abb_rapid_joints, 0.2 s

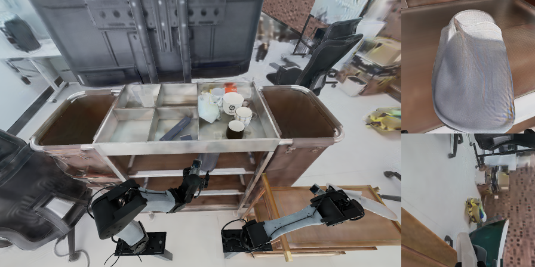R joints -78 155 89 40 -47 -103, 241 -773 60, 84 -45 -31, 20 -27 94, 12. L joints -54 91 28 36 -31 -15, 297 -33 211, 87 -32 -38, -35 -94 0, 85. Camera -107 -41 958, 66 0 -75, -2 -100 -2
T_ROB_R: MoveAbsJ [-78.3,155.4,88.5,39.8,-46.9,-102.8], vmax, fine, tool0;
T_ROB_R: g_MoveTo 12.5;
T_ROB_L: MoveAbsJ [-54.3,91.3,28.3,36.4,-31.2,-14.6], vmax, fine, tool0;
T_ROB_L: g_MoveTo 84.8;

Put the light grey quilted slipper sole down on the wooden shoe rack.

T_ROB_R: MoveAbsJ [-78.7,156.5,88.4,37.1,-46.3,-102.6], vmax, fine, tool0;
T_ROB_R: g_MoveTo 0.0;
T_ROB_L: g_MoveTo 84.9;
